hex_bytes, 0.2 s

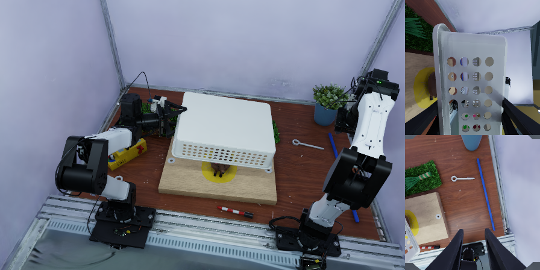R 468 616 637, 13 92 36, 94 0 -35, 40. L -61 644 730, 96 8 28, 11 -99 -9, 81. Camera 882, 1 71 71, 100 -1 0

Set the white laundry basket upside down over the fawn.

8008008008008008009227FD80A8037F5803807934
